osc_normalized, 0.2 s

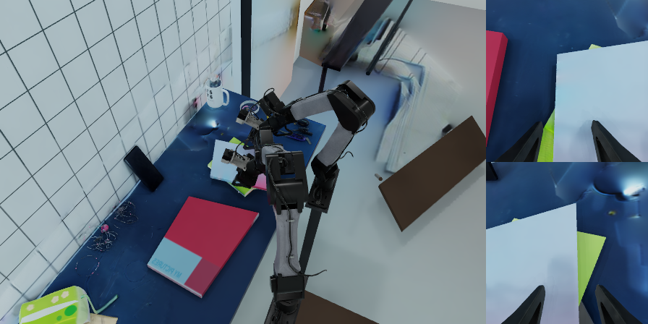R 317 -285 73, 64 13 -75, 8 -99 -10, 59. L 297 -124 53, 65 -2 -76, 10 -99 11, 58. Camera -33 633 1050, 25 -62 -74, -93 -37 0

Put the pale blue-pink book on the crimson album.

[0.005, -0.019, -0.019, 0.098, 0.003, 0.017, 0.12, -0.002, 0.022, -0.018, -0.105, -0.008, -0.004, 0.12]
